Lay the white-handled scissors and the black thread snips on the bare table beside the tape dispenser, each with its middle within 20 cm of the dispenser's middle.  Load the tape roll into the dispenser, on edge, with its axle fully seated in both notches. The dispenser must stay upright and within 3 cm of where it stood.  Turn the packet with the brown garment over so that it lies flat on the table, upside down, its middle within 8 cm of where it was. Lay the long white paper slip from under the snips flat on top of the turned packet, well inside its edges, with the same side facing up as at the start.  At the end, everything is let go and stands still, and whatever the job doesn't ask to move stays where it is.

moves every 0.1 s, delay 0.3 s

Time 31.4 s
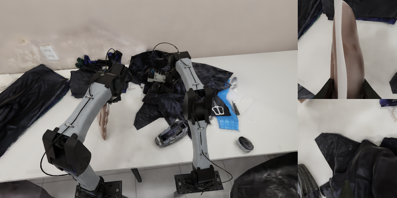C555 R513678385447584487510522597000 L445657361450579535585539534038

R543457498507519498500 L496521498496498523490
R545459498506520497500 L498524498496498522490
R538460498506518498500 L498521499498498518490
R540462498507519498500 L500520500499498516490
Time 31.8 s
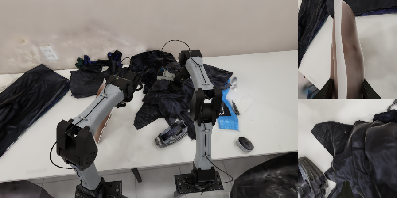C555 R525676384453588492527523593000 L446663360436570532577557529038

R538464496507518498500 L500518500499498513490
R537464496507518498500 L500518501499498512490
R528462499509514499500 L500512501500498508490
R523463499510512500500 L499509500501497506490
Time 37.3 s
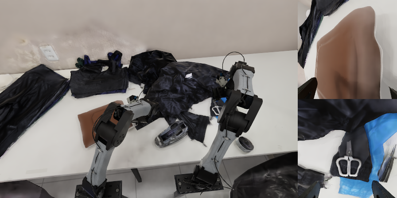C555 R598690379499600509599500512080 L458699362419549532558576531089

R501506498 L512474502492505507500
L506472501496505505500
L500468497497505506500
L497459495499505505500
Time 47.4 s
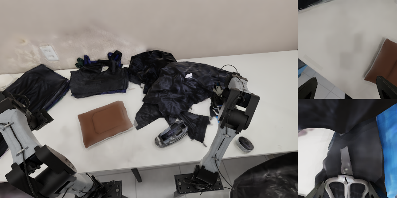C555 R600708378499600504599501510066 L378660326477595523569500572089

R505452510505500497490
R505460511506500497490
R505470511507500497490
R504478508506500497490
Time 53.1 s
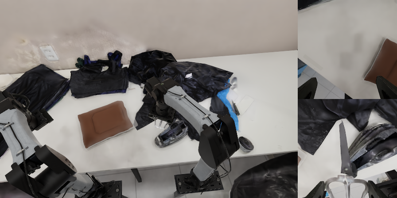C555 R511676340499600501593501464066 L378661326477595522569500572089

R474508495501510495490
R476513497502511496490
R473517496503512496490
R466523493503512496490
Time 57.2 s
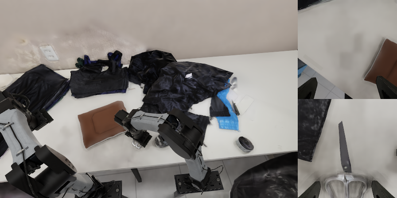C555 R485710330506600504583497444079 L378661326477595522569500572089

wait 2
R500494501
R500488501
R498477501
R496466503
R494449508503500504500
R495435510504499506500
R508429515504497508500
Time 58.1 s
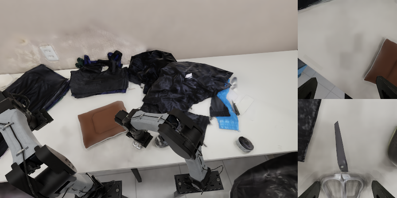C555 R487708328511599501582492444080 L378661326477595522569500572089

R521430519504495508500
R531444521503494507500
R532456520503492507500
R531463516502491506500
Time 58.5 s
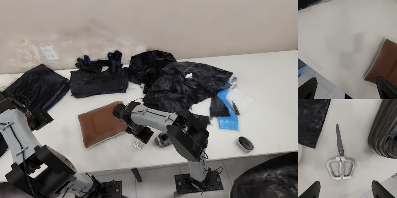C555 R490694329511599500583491444080 L378661326477595522569500572089

R521471510502491505500
R522477510502491505500
R528481511502491505500
R538482512501492505500
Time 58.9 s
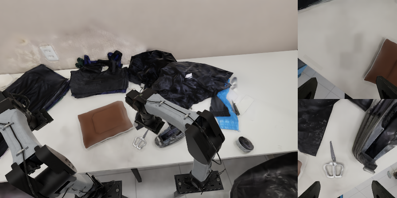C555 R502683335509600501584493446080 L378661326477595522569500572089

R529485506500493504500
R529489504500491503500
R532492505500491503500
R539493507500491504500
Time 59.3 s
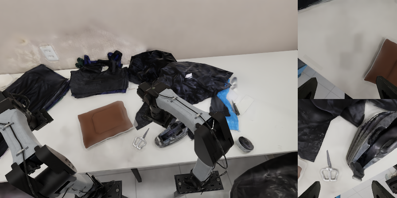C555 R513678341507600503586496449080 L378661326477595522569500572089

R528491505500492504500
R527491504501491504500
R530492506501490504500
R538492508501491504500
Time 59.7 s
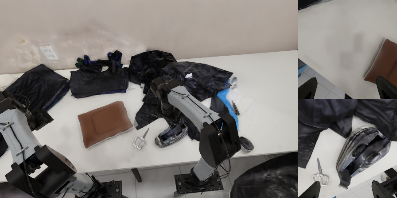C555 R523679344507600501588494452080 L378661326477595522569500572089

R527492506501491504500
R526493505501490504500
R529493507502490504500
R537492509502491504500
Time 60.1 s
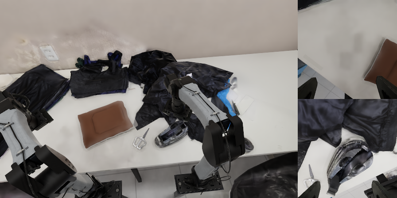C555 R536678347506600500590494456080 L378661326477595522569500572089

R526492507502492504500
R525492509502491504500
R528492512503490504500
R536492516503491503500
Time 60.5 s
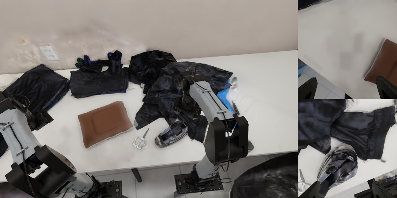C555 R547678350505600499591495460080 L378661326477595522569500572089

R525492514503491503500
R525492515504491503500
R529492517504491503500
R538492519504491503500
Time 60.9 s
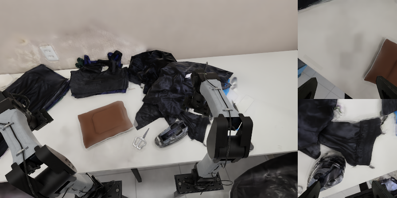C555 R556679352504600498593495463080 L378661326477595522569500572089

R527492516504492503500
R526492515504491503500
R529491517504491503500
R537491518504491503500
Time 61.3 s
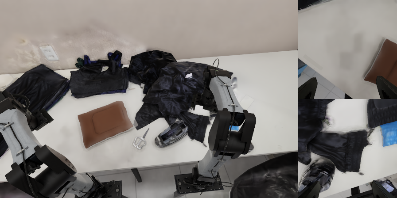C555 R567679356504600498594496467080 L378661326477595522569500572089

R527493513503492503500
R526493512504492503500
R529491514504491503500
R537491517504491503500
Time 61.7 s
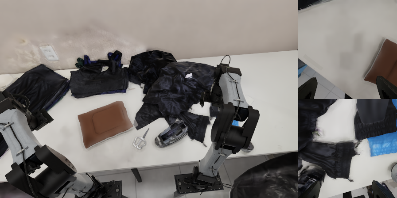C555 R578679360504600500596496471080 L378661326477595522569500572089

R527493513504493503500
R527494514504492503500
R530492515504492503500
R538492518505492502500
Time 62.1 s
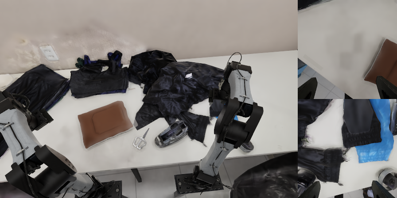C555 R590679364503600500597497476080 L378661326477595522569500572089

R528493513504493502500
R527496512504492502500
R530497514504492503500
R537499517505492502500
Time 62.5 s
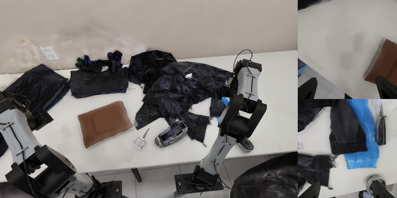C555 R600679368503600500598497479080 L378661326477595522569500572089

R529499512504494502500
R527502511504493502500
R529504513505492502500
R532507515505492502500
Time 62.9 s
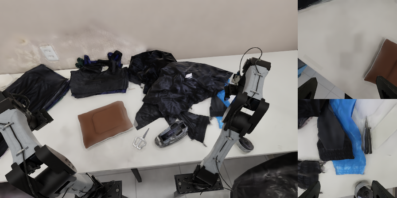C555 R612681372502600501599498484080 L378661326477595522569500572089

R526507510504494503500
R517510508504495502500
R509510507505495502500
R505510507505496502500
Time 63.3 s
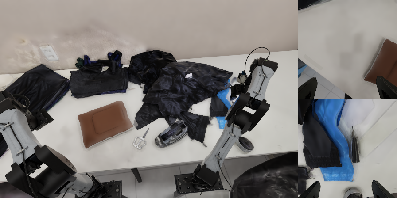C555 R622685375502600501599498488080 L378661326477595522569500572089

R502513502503497504500
R502511500502498504500
R502510500502498504500
R502510501502498503500
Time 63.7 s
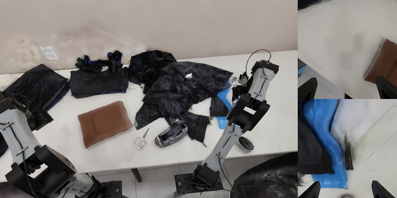C555 R624689377503600503600497491080 L378661326477595522569500572089

R501512501502498504500
R501512500501498504500
R501511500502498504500
R501508500502498504500
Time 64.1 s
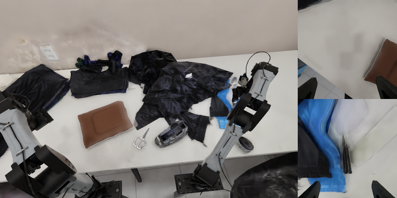C555 R625691377503600503600497492080 L378661326477595522569500572089

R499505499502498504500
R499502500502498504500
R498502500502498504500
R499501501502499504500
